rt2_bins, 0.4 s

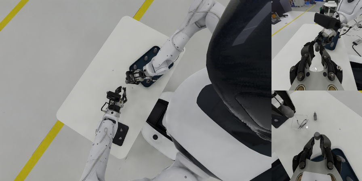R 372 -20 122, 52 63 -58, 78 -63 0, 19. L 357 51 205, 25 -95 -19, -97 -25 -1, 14. Camera 212 137 972, 10 -15 -98, -84 -54 0

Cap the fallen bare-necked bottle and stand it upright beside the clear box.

0 128 128 128 128 128 128 255 134 104 119 112 124 137 255
